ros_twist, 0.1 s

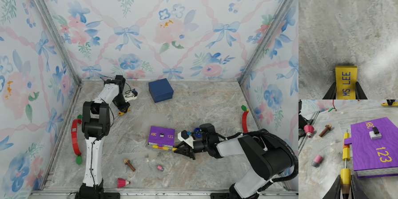R 224 -63 38, 2 91 -41, 96 -14 -25, 16. L 483 228 19, 9 -10 -99, -76 -65 0, 30. Camera -119 70 881, 62 0 -78, 0 -100 0

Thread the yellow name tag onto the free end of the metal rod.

right_twist: {linear: {x: 0.000, y: 0.000, z: 0.000}, angular: {x: 0.00, y: 0.00, z: 0.00}}
right_gripper: {position: 0.009}
left_twist: {linear: {x: -0.018, y: 0.013, z: 0.070}, angular: {x: 0.02, y: -0.03, z: -0.30}}
left_gripper: {position: 0.024}
